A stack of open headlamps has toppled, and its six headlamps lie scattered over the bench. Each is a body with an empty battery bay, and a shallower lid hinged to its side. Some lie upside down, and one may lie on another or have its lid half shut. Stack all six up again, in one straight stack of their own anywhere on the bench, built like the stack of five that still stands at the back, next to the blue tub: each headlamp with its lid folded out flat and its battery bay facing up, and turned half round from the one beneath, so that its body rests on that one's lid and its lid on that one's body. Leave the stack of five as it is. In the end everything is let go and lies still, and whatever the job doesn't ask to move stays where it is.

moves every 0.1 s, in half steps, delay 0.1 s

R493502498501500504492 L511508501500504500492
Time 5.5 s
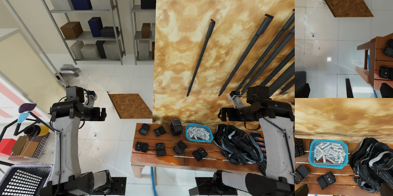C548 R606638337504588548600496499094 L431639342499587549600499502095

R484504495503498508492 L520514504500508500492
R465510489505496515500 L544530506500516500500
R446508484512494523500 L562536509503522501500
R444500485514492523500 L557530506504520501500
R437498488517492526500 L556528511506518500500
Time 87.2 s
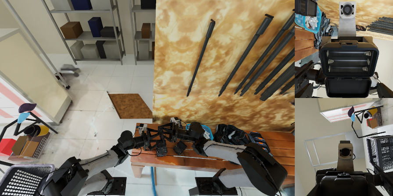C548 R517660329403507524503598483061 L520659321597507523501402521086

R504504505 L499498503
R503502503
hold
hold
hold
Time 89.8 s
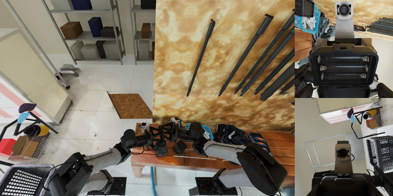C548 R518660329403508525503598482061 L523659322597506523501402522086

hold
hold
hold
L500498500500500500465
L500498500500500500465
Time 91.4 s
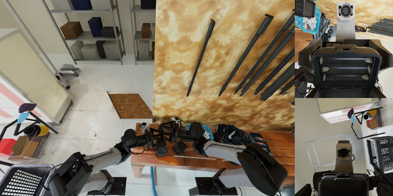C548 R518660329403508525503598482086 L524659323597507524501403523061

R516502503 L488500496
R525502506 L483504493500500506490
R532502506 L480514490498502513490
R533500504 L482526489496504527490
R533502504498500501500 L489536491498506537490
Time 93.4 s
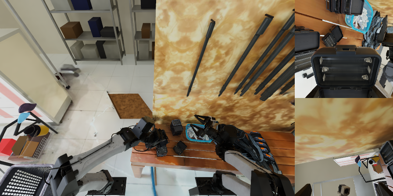C548 R570660347432507573493599485086 L525667318571570513567429520061

R567504517496520501500 L485550488494508551490
R556504517498516501500 L483548487493508549490
R541504516498510501500 L480552484493508553490
R534502514498508501500 L480554484492508558490
R520496510 L482554483494510563490
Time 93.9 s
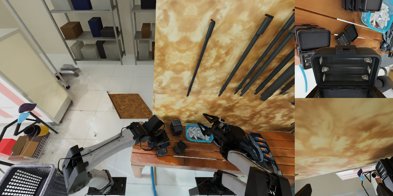C548 R583661350444508583490598484086 L526671316553585509583447518061

R509490508 L475556481493510566490
R501490508 L467550484493506553490
R500490506 L463548483492506551490
R500490506 L461546484493506553490
R501490508 L470540487494506551490
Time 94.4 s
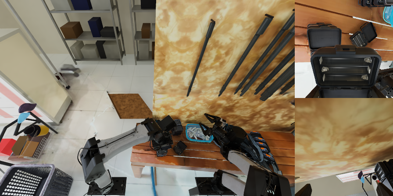C548 R585662350446508584490598484086 L527676315532595506594468515061

R500490506 L471542484492508551490
R499492504 L465544482493506553490
R501496502 L463540485493506549490
L461536486494504544490
L459530486493502534490
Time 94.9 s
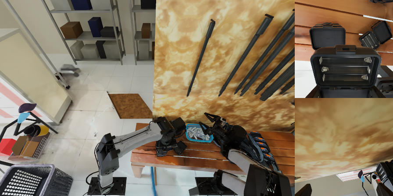C548 R585661351445508583490598484086 L528680314511599505599489511061

L463524489494500527490
L465524491493500523490
L470524491494500521490
L472524493494500519490
L476522491495500516490
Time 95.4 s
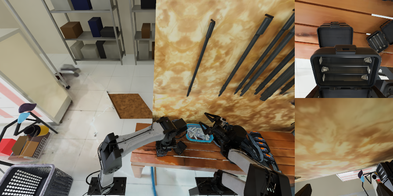C548 R585660351445508583490598485086 L526681313504600504599496511061

L481514494496500512490
L488508496498500507490
L492504496
L497504499
hold
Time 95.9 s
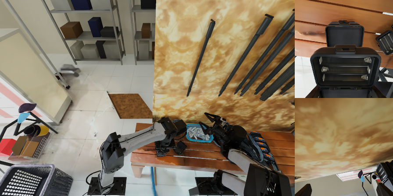C548 R585660351445507583490598485086 L523683312498600502599502511061

hold
hold
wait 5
L502504506
L499508511
L500522519
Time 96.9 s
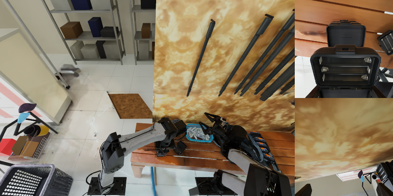C548 R585660351445507583490598485086 L523683312497600502599503511061

L500528525
L501526527
L501524527
L503520520
L503520516
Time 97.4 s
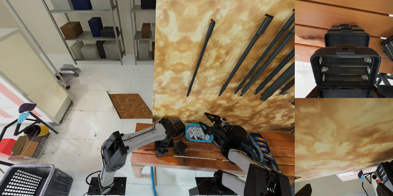C548 R585660351445507583490598485086 L522688314496600501599504510061

L503518516
L503512516
L503512514
L500514513
L499512511
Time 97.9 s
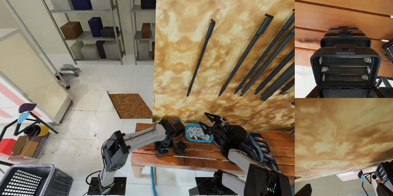C548 R585660351445507583490598485086 L523692315497600501599503510061

L500508513
L503504514
L502502512
L499502511
L498502511
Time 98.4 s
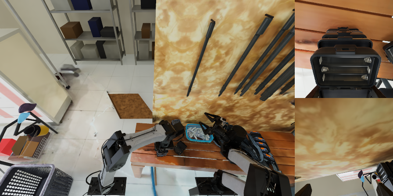C548 R585660351445507583490598485086 L523693315497600502599503510061

L498502511
L499500509
L499500504
hold
hold
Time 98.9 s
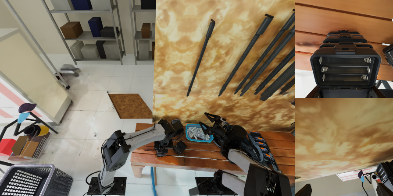C548 R585660351445507583490598485086 L523693316497600502599502510061

hold
hold
L500500500498500501527
L500500500498500501527
L500500500498500501519
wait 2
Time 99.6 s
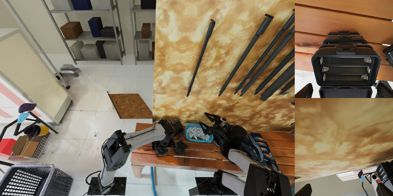C548 R585660351445507583490598485086 L522694316497600502599503510087

hold
L502486499
L502476499
L502454499
L499440498
L499440496
L496448495
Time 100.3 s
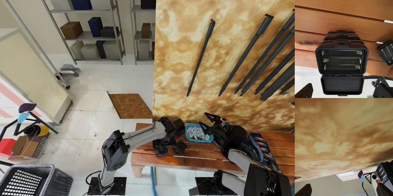C548 R585660351445507583490598485086 L524687317498600502599501510087

L504472494499510503500
L516492497501516504500
L539508502505530503500
L559510505508540499500
L573506509513550496500
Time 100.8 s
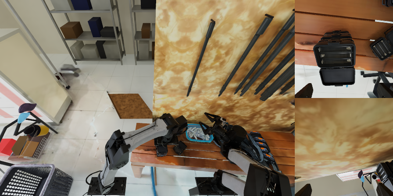C548 R585660351445507583490598485086 L527683318498600503600502503087

L582500510515554495500
L583500514519556494500
L584502518519558494500
L572518514519558494500
L570528514519558494500
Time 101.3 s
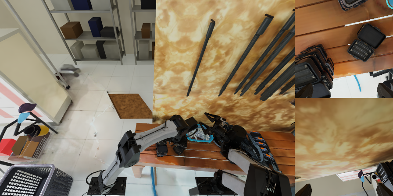C548 R585660351445507583490598485086 L542686320503600509596499472087

L561540511519556494500
L556544511518552492500
L549542509516544492500
L544538506515538493500
L542532505512532492500
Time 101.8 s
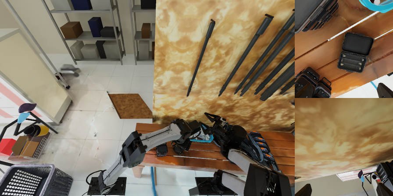C548 R585660351445507583490598485086 L549693322509599513584500445087

L537528504512526492500
L532524502511522494500
L530522501509520495500
L527518497507516496500
L522518497507514496500
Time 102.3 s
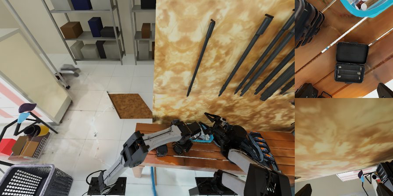C548 R585660351445507583490598485086 L553697323513598516575501434087

L522520497507514496500
L524520496507514496500
L522514497507512496500
L520510495505508496500
L515508495503506497500
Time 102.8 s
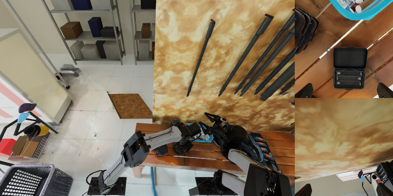C548 R585660351445507583490598485086 L554700323515598516571501430087

L515508493503504497500
L515506493
L515506493
L511506494
L507506496
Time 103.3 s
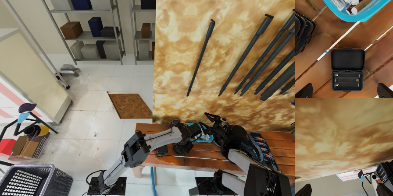C548 R585660351445507583490598485086 L556700323516597517570501429087

hold
hold
hold
hold
hold
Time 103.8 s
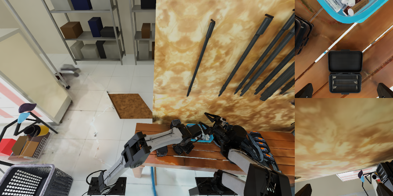C548 R585660351445507583490598485086 L556701323517597518570501428087

hold
L500508500
L500516500
L502534499
L502542499
L504542501502502499500
L509528501
L511518502
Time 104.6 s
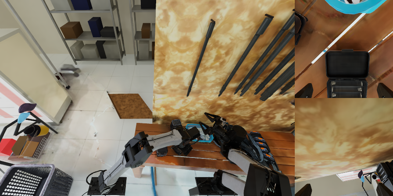C548 R585660351445507583490598485086 L555708322514597517570502428087

L511514502
L507516502
L504518501
L506518500
L506512500
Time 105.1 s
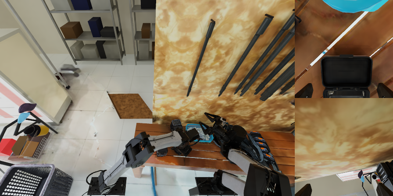C548 R585660351445507583490598485086 L556712322516597518569502428087

L506510500
L504508501
L503506501
L503504501
hold
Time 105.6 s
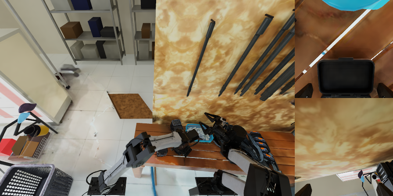C548 R585660351445507583490598485086 L556713322516597518569502428087

hold
hold
L502500499499500498465
L502500499499500498465
L500500500500500500480
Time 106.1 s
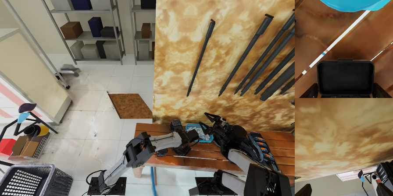C548 R585660351445507583490598485086 L556714322516597518569502428067

L500500500500500500491
L500498500500500500491
L500498500500500500491
L500490500
L500480500
L500458500
L500438500500496500490
L500412500501488497490
L500396500501478496490
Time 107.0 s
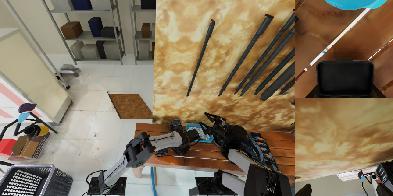C548 R585660351445507583490598485086 L556711322515597518569502428061

L491382497503464497490
L485370494503454495490
L472370491503446497490
L458376487503442497490
L433392483503440497490
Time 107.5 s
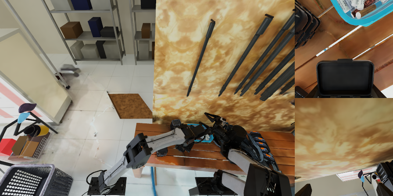C548 R585660351445507583490598485086 L557697322512597521582502443061

L416404476505438496490
L404418471505440496490
L401434470507440496490
L427452478504452494490
L432458481506456494490
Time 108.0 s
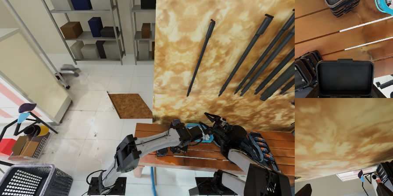C548 R585660351445507583490598485086 L542687317503597524596504472061

L438458485506458494490
L435458484506460494490
L454454490508468491490
L459454491508472493490
L461458490506476494490
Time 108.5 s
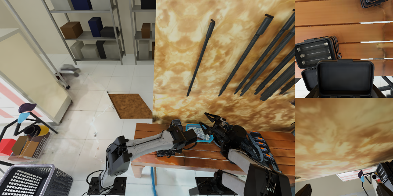C548 R585660351445507583490598485086 L533685314498597525599504491061

L458462489505478496490
L459462491505480496490
L464462493506480498490
L468464494506484498490
L468464492506484498490
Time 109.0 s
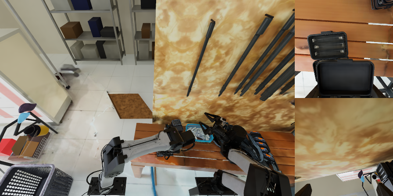C548 R585660351445507583490598485086 L528683313497597526600503502061

L466462493506486498490
L466462493504486499490
L471464495504488499490
L473468496504490499490
L478470497504494499490
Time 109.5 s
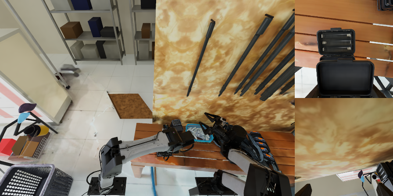C548 R585660351445507583490598485086 L526682312495596526600503508061

L478470499504494499490
L480470498504496499490
L480470498506496498490
L483472499504496499490
L487482500
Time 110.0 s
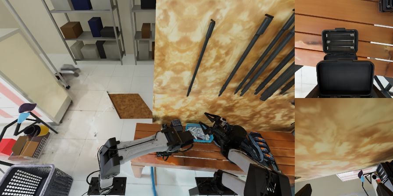C548 R585660351445507583490598485086 L525679312495596527600502509061

L494496500
hold
L505502503
L505502503
L505502503
L505502503
L505502503
L505502503
L505502503
L504502501
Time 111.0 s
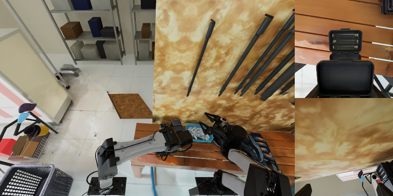C548 R585660351445507583490598485086 L523678312495596527599502510061

L503504501
L503504501
L503504501
L503504501
hold
hold
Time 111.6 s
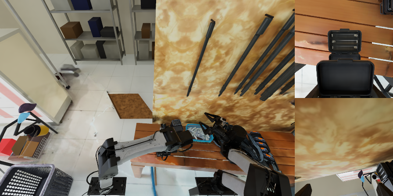C548 R585660351445507583490598485086 L523678312494596527599503510061

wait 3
L499502509
L498504518
L496510537
L494514551
L495514546
L496520533
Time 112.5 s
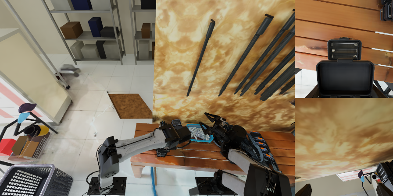C548 R585660351445507583490598485086 L523679317494596528599502512061

L501524521
L499530515
L495530510
L494530506
L494528502
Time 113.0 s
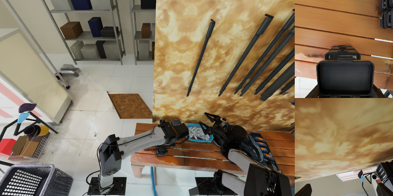C548 R585660351445507583490598485086 L523682321496596529599501511061

L494530500
L491532499
L492526501
L492524501
L494522500
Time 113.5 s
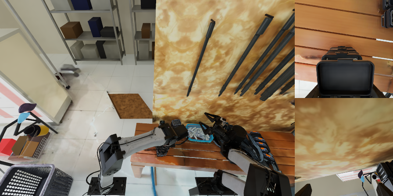C548 R585660351445507583490598485086 L523685321496596529599501510061

L491520499
L491518499
L491516497
L491514497
L489516498
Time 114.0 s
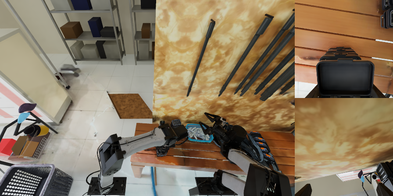C548 R585660351445507583490598485086 L524686322497596529599500510061

L489514498
L491512497
L496506499
L499504498
hold
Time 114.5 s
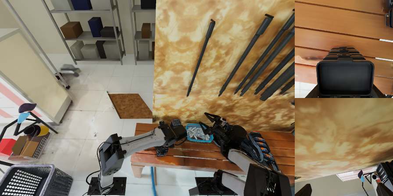C548 R585660351445507583490598485086 L522688321495596528599502510061

hold
hold
L500500500500498500526
L500500500500498500526
L500500500500498500519
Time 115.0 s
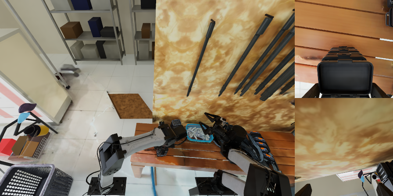C548 R585660351445507583490598485086 L523688321495596527599502510077

hold
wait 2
L500490500500498500508
L500480500500498500508
L500458500500498500505
L500438500
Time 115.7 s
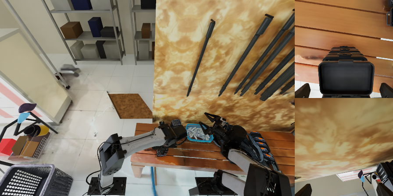C548 R585660351445507583490598485086 L522687321495596527599503510094

L498434501
L493442498
L479462494504496499500
L469478496506494494500
L453486497514492485500
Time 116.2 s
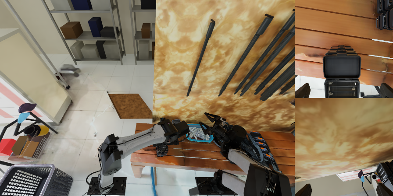C548 R585660351445507583490598485086 L523679321496596528599501510094

L444476502522488471500
L444464510533486459500
L449462517537484454500
L475466521531486462500
L483470525530488464500
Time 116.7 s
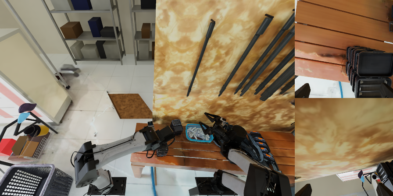C548 R585660351445507583490598485086 L508680319505593535598489516094

L487472525529488467500
L475478519528488470500
L485468518523490473500
L492466520521490476500
L491472518520492478500
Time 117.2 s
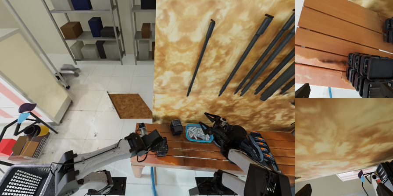C548 R585660351445507583490598485086 L503679320515588546594473519094

L486478513519492481500
L484476514517492482500
L488472515517492482500
L488474515517492482500
L487476513517494482500
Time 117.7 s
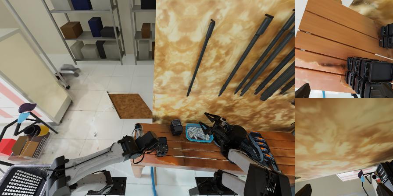C548 R585660351445507583490598485086 L500678321520584551592466521094

L494476513514494485500
L500476513513496487500
L506476513511496490500
L504478511509496490500
L501480510510496492500
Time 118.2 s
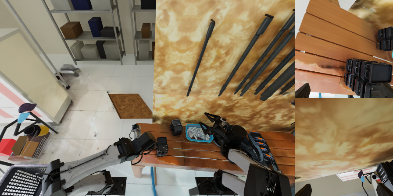C548 R585660351445507583490598485086 L498678321522581554590462521094

L503480508510498492500
L503484508508498493500
L502488506505498496500
L501494502
hold
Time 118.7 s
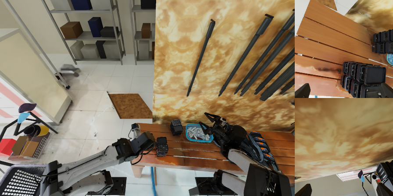C548 R585660351445507583490598485086 L499675323524579557588458521094

hold
hold
hold
hold
hold
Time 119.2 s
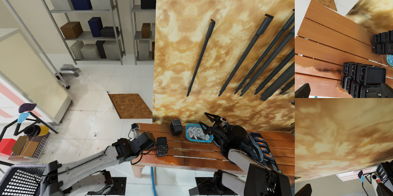C548 R585660351445507583490598485086 L498675323524578557588458521094

hold
hold
hold
hold
hold
